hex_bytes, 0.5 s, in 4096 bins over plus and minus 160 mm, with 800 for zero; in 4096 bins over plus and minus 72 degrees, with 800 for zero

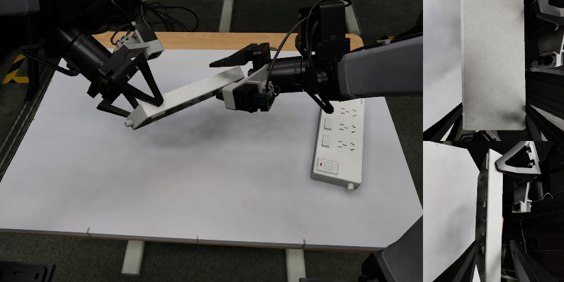R 1 403 411, -93 29 22, -16 -87 47, 55. L -124 400 351, 70 60 -38, 51 -80 -32, 88. Camera 552, -3 82 57, 100 4 0

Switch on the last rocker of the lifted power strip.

8068067F98048038036548008008008008008057E2
